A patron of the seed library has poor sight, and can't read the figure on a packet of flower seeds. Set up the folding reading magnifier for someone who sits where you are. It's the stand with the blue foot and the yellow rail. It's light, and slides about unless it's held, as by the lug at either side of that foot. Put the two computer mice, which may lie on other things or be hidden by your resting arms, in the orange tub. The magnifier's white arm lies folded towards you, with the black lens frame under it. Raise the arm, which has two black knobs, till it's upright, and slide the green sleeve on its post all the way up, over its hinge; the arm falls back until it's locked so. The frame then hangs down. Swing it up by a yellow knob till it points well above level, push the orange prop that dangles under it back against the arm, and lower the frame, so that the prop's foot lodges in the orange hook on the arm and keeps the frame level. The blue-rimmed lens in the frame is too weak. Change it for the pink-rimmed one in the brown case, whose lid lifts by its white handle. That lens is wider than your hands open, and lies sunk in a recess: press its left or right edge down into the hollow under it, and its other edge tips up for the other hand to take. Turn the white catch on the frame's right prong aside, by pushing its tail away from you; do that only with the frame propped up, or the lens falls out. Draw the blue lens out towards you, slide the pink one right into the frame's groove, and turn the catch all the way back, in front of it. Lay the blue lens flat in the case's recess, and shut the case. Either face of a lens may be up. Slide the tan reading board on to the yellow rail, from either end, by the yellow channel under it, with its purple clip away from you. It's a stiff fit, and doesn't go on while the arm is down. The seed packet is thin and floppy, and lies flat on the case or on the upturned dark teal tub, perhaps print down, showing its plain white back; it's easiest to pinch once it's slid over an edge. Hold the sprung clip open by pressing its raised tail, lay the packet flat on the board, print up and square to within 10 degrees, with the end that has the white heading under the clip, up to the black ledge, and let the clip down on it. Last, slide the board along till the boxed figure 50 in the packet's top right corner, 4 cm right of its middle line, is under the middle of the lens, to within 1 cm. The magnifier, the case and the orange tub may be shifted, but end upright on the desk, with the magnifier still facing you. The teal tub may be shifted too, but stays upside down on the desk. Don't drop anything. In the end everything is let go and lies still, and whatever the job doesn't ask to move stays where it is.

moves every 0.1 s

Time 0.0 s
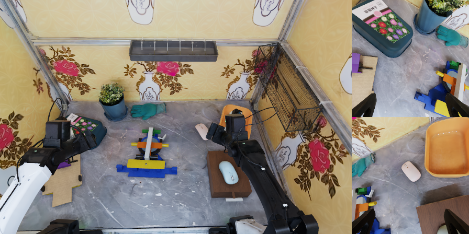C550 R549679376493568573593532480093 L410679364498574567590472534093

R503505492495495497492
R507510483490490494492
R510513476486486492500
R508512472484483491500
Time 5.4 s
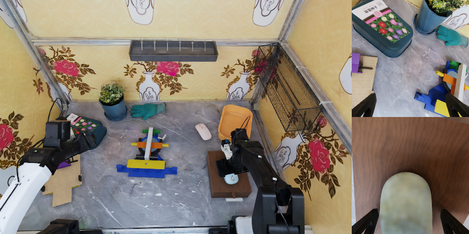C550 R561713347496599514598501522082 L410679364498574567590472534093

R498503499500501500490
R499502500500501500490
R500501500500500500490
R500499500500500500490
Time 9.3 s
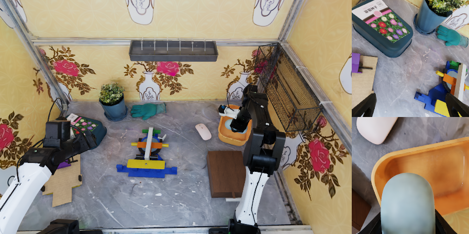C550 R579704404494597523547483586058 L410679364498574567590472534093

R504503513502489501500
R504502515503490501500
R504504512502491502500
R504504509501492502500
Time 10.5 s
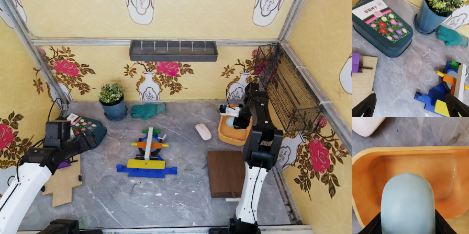C550 R582706411493597525533479592058 L410679364498574567590472534093

R499501501500498503500
R499501501500499503500
hold
hold
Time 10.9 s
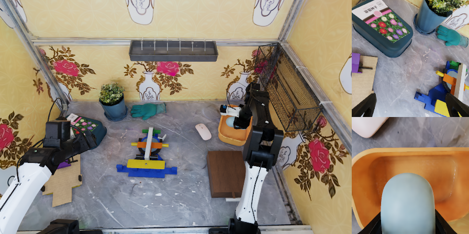C550 R582707411490596525533480592058 L410679364498574567590472534093

hold
hold
hold
hold
R501515500
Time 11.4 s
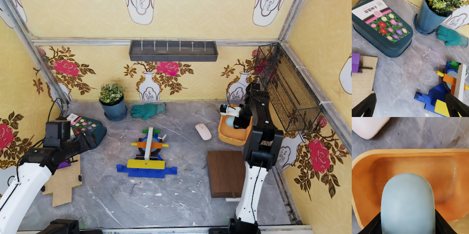C550 R582707412490596525533480592058 L410679364498574567590472534093

R501527501
R501530500
R501528502
R501524505
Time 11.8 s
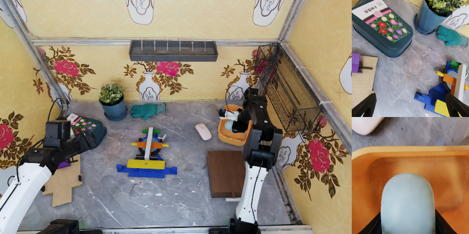C550 R582714411489597523533481593058 L410679364498574567590472534093

R501524504
R501523503
R501520503
R501516503
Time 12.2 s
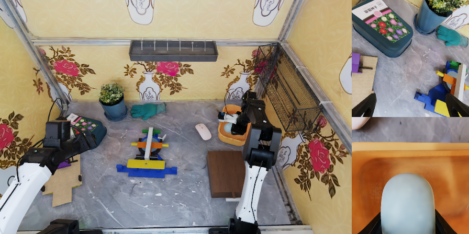C550 R582720412490596524533480592058 L410679364498574567590472534093

R500514502
R500514500
R500515499
R500516499
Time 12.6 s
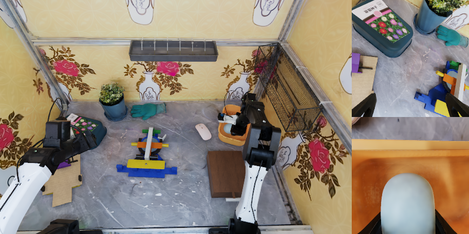C550 R582722412490596525533479592058 L410679364498574567590472534093

R500514498
R500511498
R500507498
R500506499500500500514
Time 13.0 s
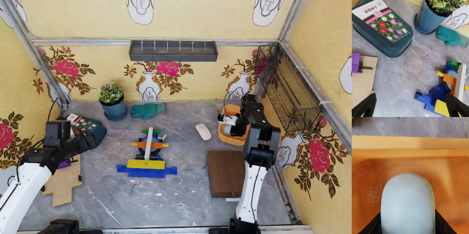C550 R582724412490596525533479592060 L410679364498574567590472534093

R500506498500500500514
R500505498500500500509
R500504498
hold
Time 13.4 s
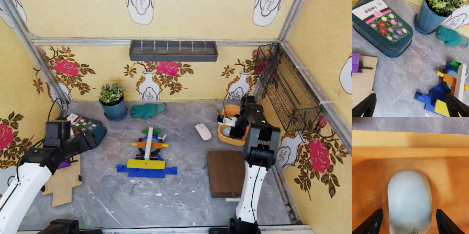C550 R582725412490596525533479592071 L410679364498574567590472534093

hold
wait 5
R500481499
R500464498
R500446499
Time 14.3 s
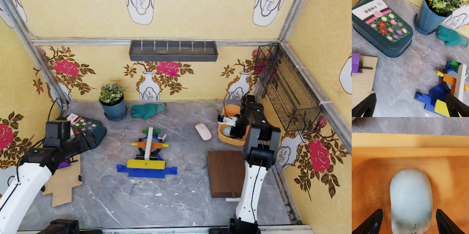C550 R582723411489597524533481593071 L410679364498574567590472534093

R500434500
R486441499499508501500
R472453496496515502500
R462466493494522504513
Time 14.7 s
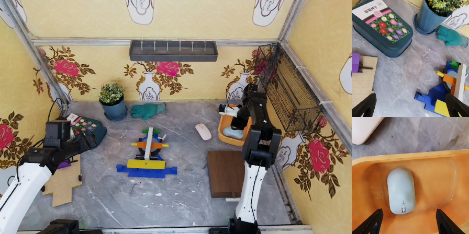C550 R579709414490596525540481590074 L410679364498574567590472534093

R455474494493525504513
R457482495493528504508
R462485498494531503500
R465494499493532503500
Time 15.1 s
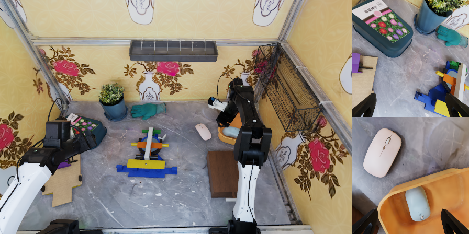C550 R564703413489597523559488580084 L410679364498574567590472534093

R465502500492532503500
R466511500491530502500
R470515499491528502500
R476514498493524501500
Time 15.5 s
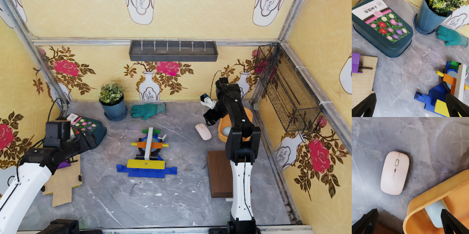C550 R551705414490598518578496563084 L410679364498574567590472534093

R482511499495521500500
R487507500497517499500
R490506502498514499500
R491506503498511499500
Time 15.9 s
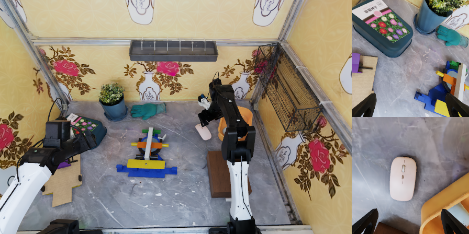C550 R546708413491598515586500551084 L410679364498574567590472534093

R492506503498509499500
R492506502499508498500
R492506501498508498500
R491505501499507498500
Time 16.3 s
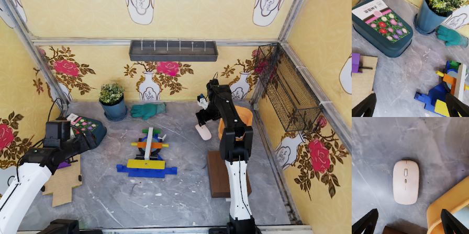C550 R544709414491599514589502545084 L410679364498574567590472534093

R493505501499506498500
R496504501499504498500
R499503501500503497500
R500503501500502497500
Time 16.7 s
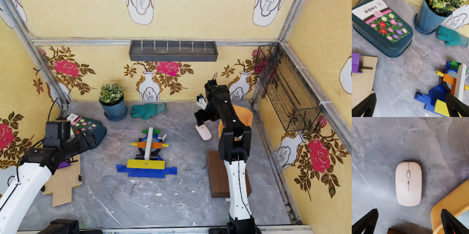C550 R543710414491599514591503542084 L410679364498574567590472534093

R500502501500502497500
R500502501500501497500
R500502501
hold
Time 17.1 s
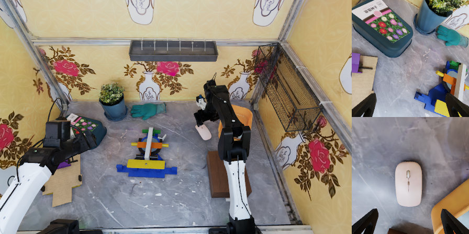C550 R542711414492599513591501541084 L410679364498574567590472534093

hold
R500498501
hold
hold
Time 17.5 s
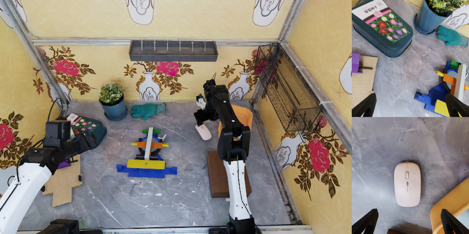C550 R542710414493599514591500541084 L410679364498574567590472534093

hold
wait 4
R497512503
R494525506500498500500
R495524505
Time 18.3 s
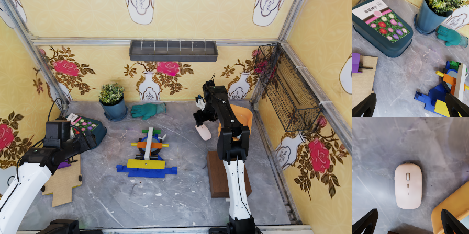C550 R542713414493599514591500541084 L410679364498574567590472534093

R495529505
R496526507501498500500
R497524508
R497518507
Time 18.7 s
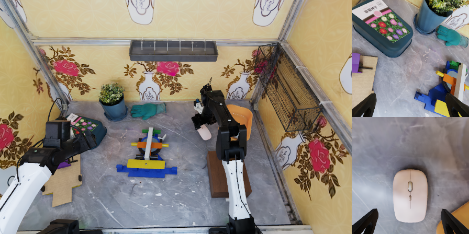C550 R540720415493599513591501542084 L410679364498574567590472534093

R498517506
R499515505
R499515504
R500516502
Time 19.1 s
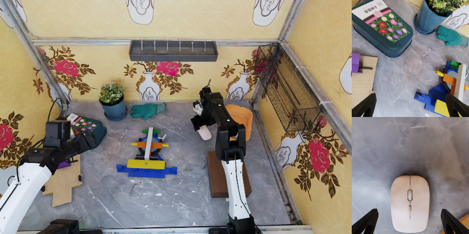C550 R540724416493599513590500543084 L410679364498574567590472534093

R499515503
R499514502
R499514502
R500512501
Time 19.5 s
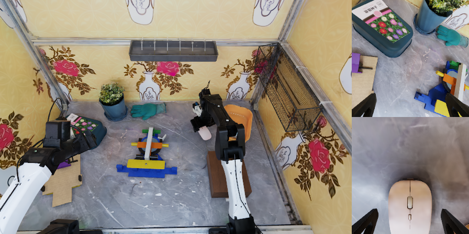C550 R540727417493599514590500543084 L410679364498574567590472534093

R500509501
R500507501
R500506500
R500506500
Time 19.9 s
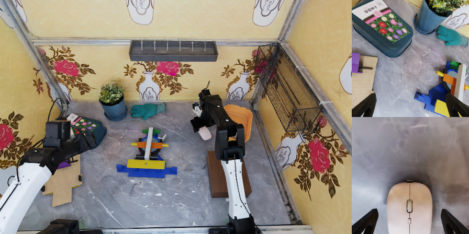C550 R540728417493599514590500543084 L410679364498574567590472534093

R500505500500499500495
R500504500500499500495
R500503499500499500490
R500502500500499500490
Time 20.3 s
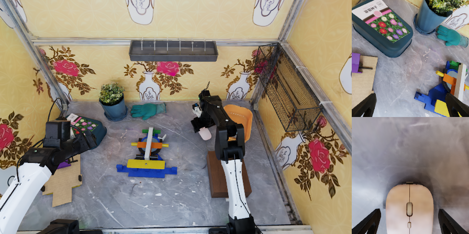C550 R540729417493599514590500543075 L410679364498574567590472534093

R500501500500499500490
R500498501500499500490
R500498501500500500490
R500498501500500501490
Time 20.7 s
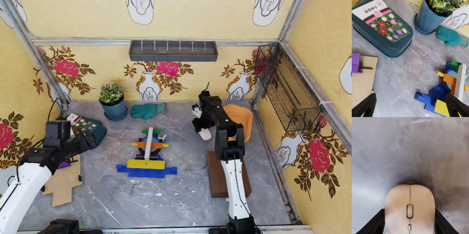C550 R540730417493599513590500543060 L410679364498574567590472534093

R500497501500500501490
R500496501501500501490
R500497500500500501490
R500497500500500501495
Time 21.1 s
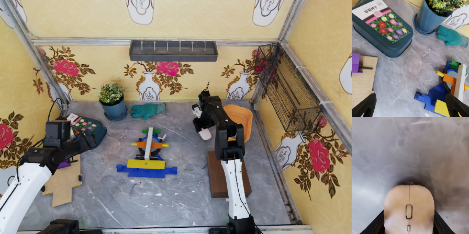C550 R540730417493599513590500544055 L410679364498574567590472534093

R500498500500500500495
R500497500500500501495
R500498500500500501505
hold
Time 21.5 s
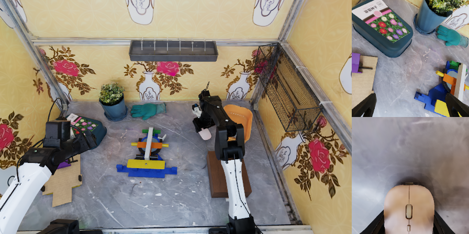C550 R539729417493599513590501544055 L410679364498574567590472534093

hold
hold
hold
R500481501
R500463500
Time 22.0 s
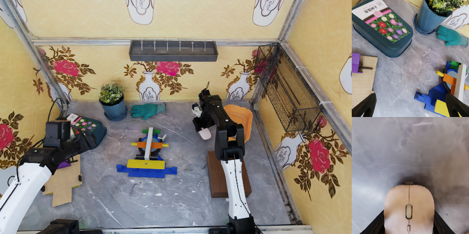C550 R539726418492599514590501544055 L410679364498574567590472534093

R500445506505494499500
R500440506508488498500
R511450505508483496500
R523462505508481495500
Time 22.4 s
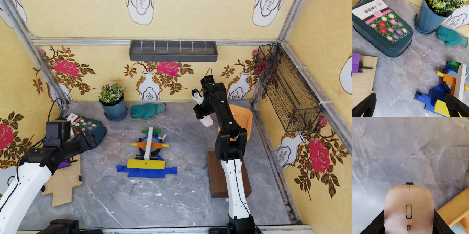C550 R539704423490596527584493554055 L410679364498574567590472534093

R536479506507482493500
R544490508506483493500
R543489510508485493500
R540482514512485494500
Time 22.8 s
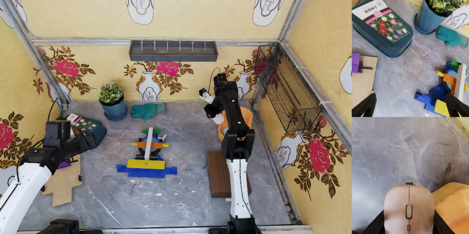C550 R553704425492596528575487565055 L410679364498574567590472534093

R538482515513485494500
R539479517515486494500
R528477516514489496500
R529481515514491496500
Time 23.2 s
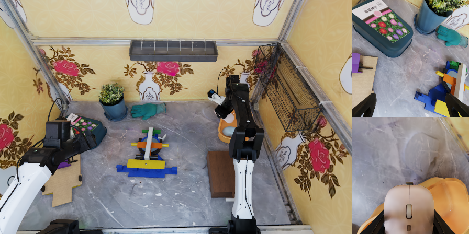C550 R566705427493594533567480571055 L410679364498574567590472534093

R531484516513491495500
R534487515513491495500
R528485514512492496500
R527488512510494496500
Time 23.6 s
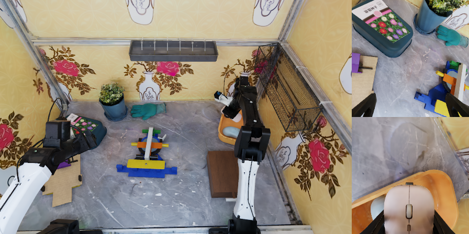C550 R576707429494592538561473575055 L410679364498574567590472534093

R522486511510494497500
R519487511509495497500
R515490509508495498500
R513491508507496498500
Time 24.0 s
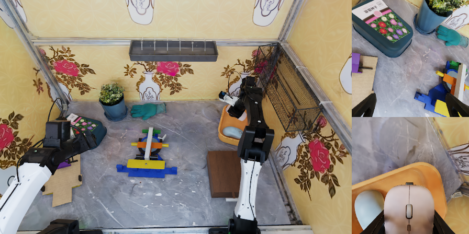C550 R582706431495591542557468576055 L410679364498574567590472534093

R512493507506497498500
R511494506506498498500
R509495506505498499500
R509495505505498499500
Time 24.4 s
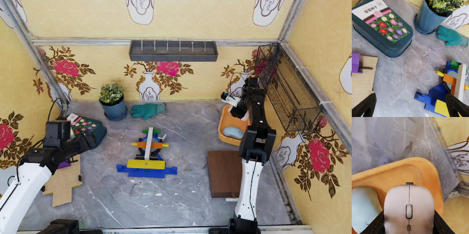C550 R585707432495590543555466577055 L410679364498574567590472534093

R510492506506498499500
R508493506505499499500
R505493505504499499500
R502493505504499500500
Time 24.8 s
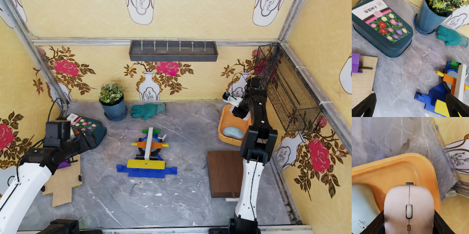C550 R587707432495590544553465577055 L410679364498574567590472534093

R501493505504500500500
R501493505504500500500
R501493505504500500500
R501493504503500500500
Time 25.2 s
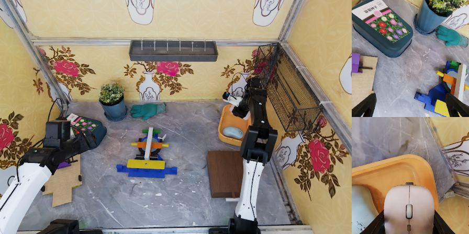C550 R587707433495589546553464577055 L410679364498574567590472534093

R501494502
R501494501
R501494500
R501495500
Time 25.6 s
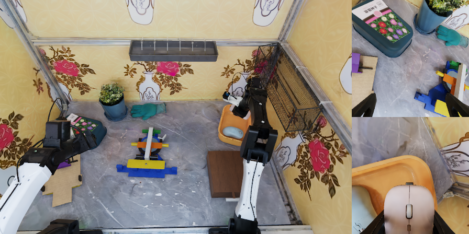C550 R587707434495588547553463576055 L410679364498574567590472534093

R500495499
R500495499
R500495499
R500496500
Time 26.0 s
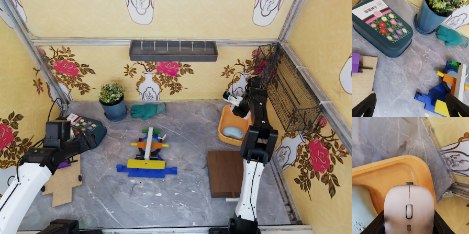C550 R587706433495588547553462576055 L410679364498574567590472534093

hold
hold
hold
R499515499
R498527498
